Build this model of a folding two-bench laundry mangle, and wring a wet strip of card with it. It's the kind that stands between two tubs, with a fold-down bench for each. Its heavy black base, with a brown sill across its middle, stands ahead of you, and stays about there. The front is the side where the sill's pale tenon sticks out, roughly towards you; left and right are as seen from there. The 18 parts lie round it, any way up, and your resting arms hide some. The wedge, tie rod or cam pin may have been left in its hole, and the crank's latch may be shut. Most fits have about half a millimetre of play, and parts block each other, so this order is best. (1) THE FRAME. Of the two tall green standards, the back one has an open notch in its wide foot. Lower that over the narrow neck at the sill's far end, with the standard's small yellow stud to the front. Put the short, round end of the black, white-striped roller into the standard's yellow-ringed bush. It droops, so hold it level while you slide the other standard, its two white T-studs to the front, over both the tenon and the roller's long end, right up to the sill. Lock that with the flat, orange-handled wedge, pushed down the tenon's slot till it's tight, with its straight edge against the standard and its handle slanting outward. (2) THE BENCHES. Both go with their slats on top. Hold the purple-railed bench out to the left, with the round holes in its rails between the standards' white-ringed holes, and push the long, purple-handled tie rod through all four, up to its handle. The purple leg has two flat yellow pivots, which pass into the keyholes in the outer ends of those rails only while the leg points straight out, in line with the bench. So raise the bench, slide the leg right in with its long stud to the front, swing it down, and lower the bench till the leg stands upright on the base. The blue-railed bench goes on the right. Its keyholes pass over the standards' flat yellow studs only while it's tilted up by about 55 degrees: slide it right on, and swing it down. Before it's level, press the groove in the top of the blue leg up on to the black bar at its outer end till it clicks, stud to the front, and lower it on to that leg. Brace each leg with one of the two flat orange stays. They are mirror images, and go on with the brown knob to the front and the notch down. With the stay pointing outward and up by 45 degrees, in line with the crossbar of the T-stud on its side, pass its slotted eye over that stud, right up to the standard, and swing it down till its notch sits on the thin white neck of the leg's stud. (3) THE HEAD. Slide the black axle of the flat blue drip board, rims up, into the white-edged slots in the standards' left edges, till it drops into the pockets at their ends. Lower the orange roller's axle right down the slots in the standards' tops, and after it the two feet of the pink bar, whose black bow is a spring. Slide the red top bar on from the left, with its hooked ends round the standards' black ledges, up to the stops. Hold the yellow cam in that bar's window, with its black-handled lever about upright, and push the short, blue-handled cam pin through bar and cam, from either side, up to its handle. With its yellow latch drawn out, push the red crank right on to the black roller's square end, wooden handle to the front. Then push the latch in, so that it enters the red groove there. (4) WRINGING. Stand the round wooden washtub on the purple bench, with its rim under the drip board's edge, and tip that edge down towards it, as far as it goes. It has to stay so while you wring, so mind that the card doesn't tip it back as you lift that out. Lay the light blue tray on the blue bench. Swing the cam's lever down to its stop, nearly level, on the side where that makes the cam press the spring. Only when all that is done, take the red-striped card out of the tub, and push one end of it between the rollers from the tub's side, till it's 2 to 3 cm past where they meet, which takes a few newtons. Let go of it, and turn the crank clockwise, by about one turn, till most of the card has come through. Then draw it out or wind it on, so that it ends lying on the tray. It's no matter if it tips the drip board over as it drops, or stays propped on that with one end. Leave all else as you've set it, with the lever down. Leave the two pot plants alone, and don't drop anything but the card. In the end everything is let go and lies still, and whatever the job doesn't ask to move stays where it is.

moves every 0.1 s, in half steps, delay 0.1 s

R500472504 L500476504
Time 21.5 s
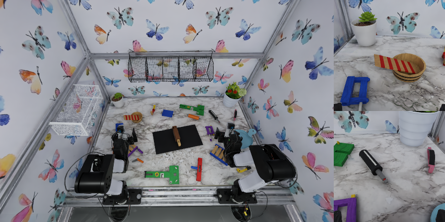C551 R597701374515526595599497486095 L435692368489517598599499511095

R500444508 L500450508
R493402518496498500500 L507414514496500496500
R487382527488496501500 L515396517490500492500
R479410531468492500500 L529438523473498485500
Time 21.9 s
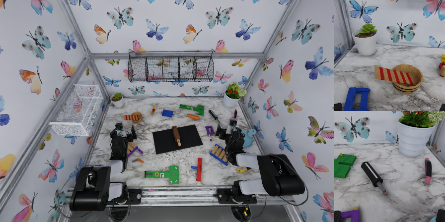C551 R596688377515523596599498486095 L435680370490512599599498510095

R471454529446488499500 L539496528455496478500
R473510515442488499500 L531544521451494482500
R472514495438488499500 L531546513449488482500
R471504481436486501500 L536524510453486482500
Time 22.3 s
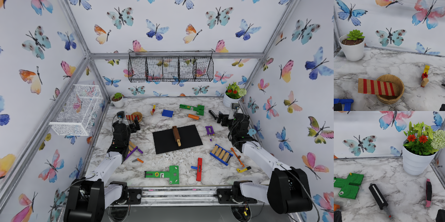C551 R594671384511533594599496489095 L442672376493525597599490509095

R473488481448488502500 L531502511465486484500
R476470465454490502500 L530494501467484488500
R479480445450490502500 L528500491462480490500
R479476439450490504500 L533496490462480492500
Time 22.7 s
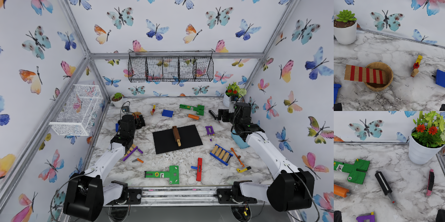C551 R590663383507551586600495495095 L450671379493541591598483515095

R481466431454490504500 L545476476460478494500
R482470421454490504500 L550466458454472498500
R487494433462492502500 L543458442456470504500
R490512453470496501500 L525460429459470510500
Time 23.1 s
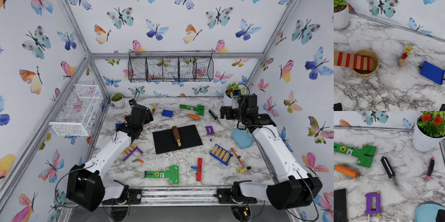C551 R589654376503563577600496500095 L460665379492553584596481521095

R493526470478498501500 L502474422461468518500
R493518482486498501500 L490474419467470522500
R494504492494498502500 L484470425473474525500
R494496496 L475470429479478525500
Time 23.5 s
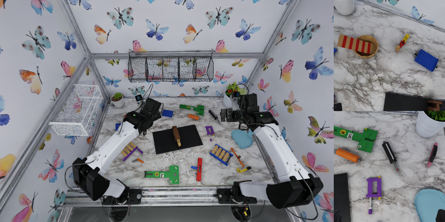C551 R588656371502572569600496502095 L470655372485565575594485532095

R496494500 L473472441483480523500
R496494502 L472482457487484521500
L474484463491486520500
L473484469493488520500
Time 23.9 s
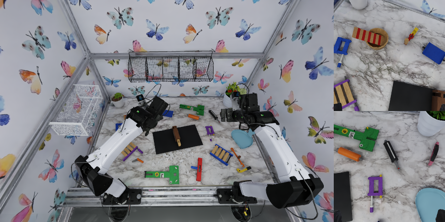C551 R587655370501573569600496502095 L471650363476569568592493539095

L477480471495490518500
L479478475497492516500
L479480477497492516500
L479480479497494516500
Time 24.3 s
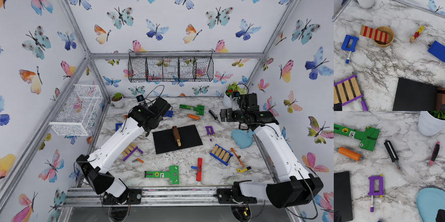C551 R587656370501573568600497502095 L471647360472570566591497541095

L481480481497494516500
L481482483499494516500
L481486487499494514500
L480490489499496514500
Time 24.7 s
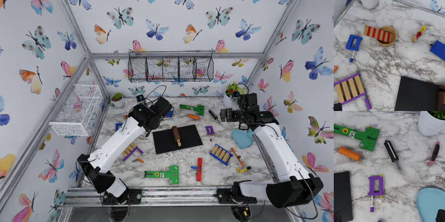C551 R587655370501573568600497502095 L471646358471569566591499542095

L482492493499496512500
L482492495499496512500
L484490495500496510500
L484490495500496510500
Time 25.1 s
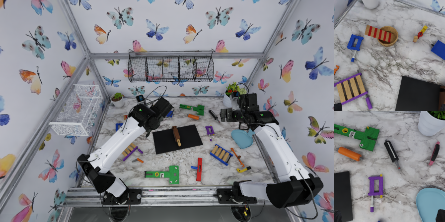C551 R587655370501573568600497502095 L471645358469569565590500543095

L486492495502498510500
L490496496500498508500
L494498498
hold
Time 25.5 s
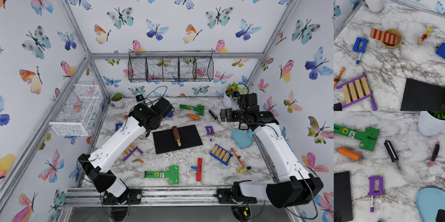C551 R587655370501573568600497502095 L469644357466568565590503544095

hold
hold
hold
R499510478492504500500 L489504485494504494500
R498520456486506501500 L475510469488508489500
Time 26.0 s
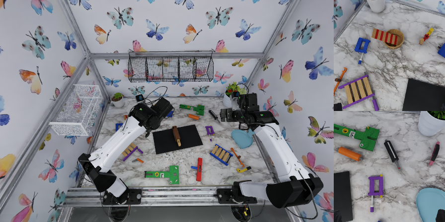C551 R587656370501573568600497502095 L469644357465568565590504544095

R499532428476510501500 L468516446481514483500
R504538406472512501500 L463518430477518477500
R511542398468514498500 L471520429477520475500
R515550393466516494500 L481528427477524475500
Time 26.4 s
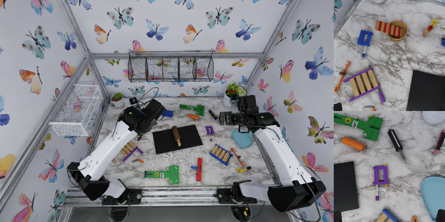C551 R585657365500577564600499502095 L464645352470572562591502542095

R519554391462518492500 L490536425475526475500
R521554391462518492500 L493538428475526475500
R529550387462518490500 L497536426477528473500
R531548385465518488500 L502536422479530473500
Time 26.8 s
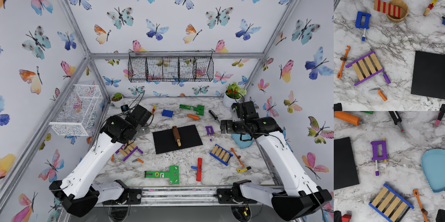C551 R585661350503585552600499496095 L458648340484581556594495534095

R531544387465516486500 L506536424481532473500
R531538399469514487500 L511534426483532473500
R532534415471514487500 L515532433485530475500
R531532427475512487500 L521532441487528475500
